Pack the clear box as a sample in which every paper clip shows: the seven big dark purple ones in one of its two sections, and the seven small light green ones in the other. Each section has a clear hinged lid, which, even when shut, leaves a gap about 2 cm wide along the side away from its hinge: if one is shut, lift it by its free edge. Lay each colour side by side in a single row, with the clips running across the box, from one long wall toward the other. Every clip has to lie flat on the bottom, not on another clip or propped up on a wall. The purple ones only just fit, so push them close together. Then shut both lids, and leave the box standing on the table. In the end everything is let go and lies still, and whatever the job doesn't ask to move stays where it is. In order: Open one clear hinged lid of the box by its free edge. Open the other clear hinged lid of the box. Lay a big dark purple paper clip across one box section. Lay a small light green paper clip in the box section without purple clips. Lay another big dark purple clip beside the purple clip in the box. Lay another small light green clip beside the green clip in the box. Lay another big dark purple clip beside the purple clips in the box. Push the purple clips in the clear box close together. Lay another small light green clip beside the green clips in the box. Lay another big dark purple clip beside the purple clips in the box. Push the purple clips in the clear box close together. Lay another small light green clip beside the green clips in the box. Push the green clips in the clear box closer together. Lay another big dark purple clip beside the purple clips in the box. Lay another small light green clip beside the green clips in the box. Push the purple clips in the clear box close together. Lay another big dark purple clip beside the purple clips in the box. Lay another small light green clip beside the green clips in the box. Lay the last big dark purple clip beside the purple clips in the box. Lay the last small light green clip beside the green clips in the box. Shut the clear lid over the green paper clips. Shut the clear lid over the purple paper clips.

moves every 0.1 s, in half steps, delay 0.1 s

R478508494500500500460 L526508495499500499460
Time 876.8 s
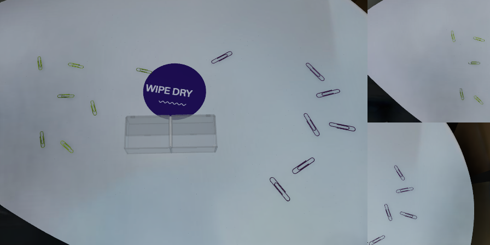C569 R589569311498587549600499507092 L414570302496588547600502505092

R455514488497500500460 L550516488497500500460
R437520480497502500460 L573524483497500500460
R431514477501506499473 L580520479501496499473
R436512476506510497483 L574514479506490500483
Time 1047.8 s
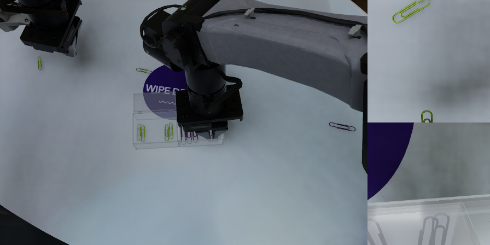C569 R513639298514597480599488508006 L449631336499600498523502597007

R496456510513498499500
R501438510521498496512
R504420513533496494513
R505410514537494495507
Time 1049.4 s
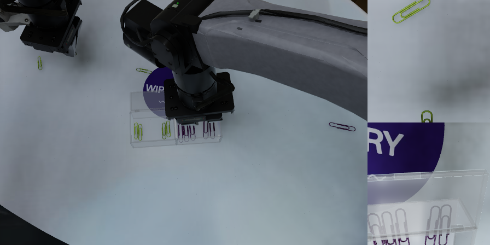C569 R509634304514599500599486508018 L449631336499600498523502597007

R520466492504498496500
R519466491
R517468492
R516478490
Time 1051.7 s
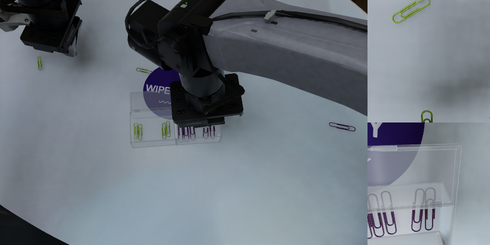C569 R512631301515599500599485509000 L449631336499600498523502597007

R469482511505500526500
R474478514507500521500
R478478512505500520500
R481478512505500517500
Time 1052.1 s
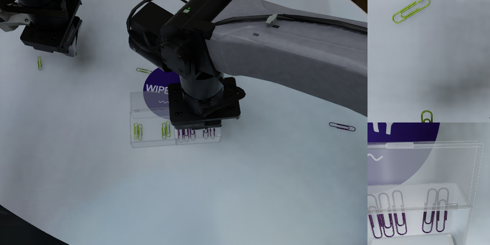C569 R510632300510599500599490508000 L449631336499600498523502597007

R483478511504500516500
R484480512504500513500
R490488510503500509500
R494496506
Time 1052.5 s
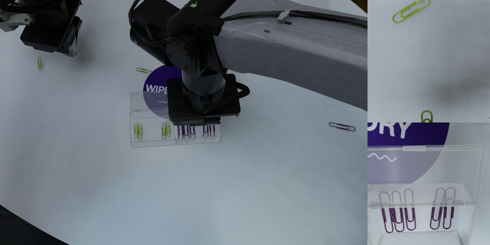C569 R509630301505600501600495508000 L449631336499600498523502597007

R494498503
hold
hold
hold
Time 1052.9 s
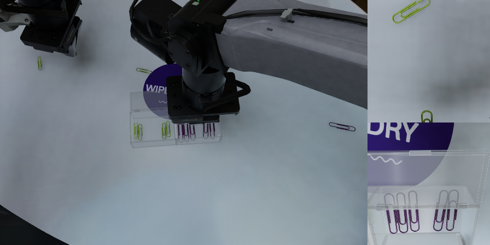C569 R508629302503600501600497508000 L449631336499600498523502597007

R500508503
R503516506
R501526504
R504536502
R506536497
R504536499
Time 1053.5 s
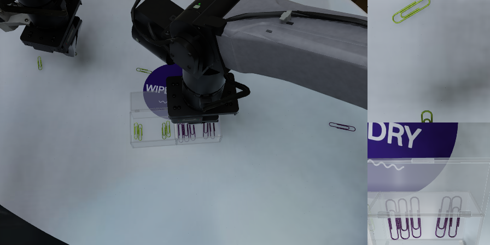C569 R508631303502600502600498508000 L449631336499600498523502597007

R504536499
R504538499
R506540497496502496500
R506542497496502496500
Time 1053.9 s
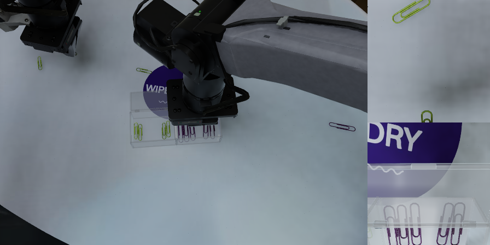C569 R507633303501600503600499508000 L449631336499600498523502597007

R507540499496502496500
R507542496494502494500
R507540496494502494500
R509540495496502493500
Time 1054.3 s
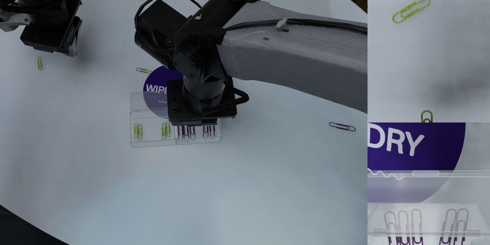C569 R507634303500600504600500508000 L449631336499600498523502597007

R510538493495502491500
R512536492495502491500
R510534493495502491500
R510534493495502491500
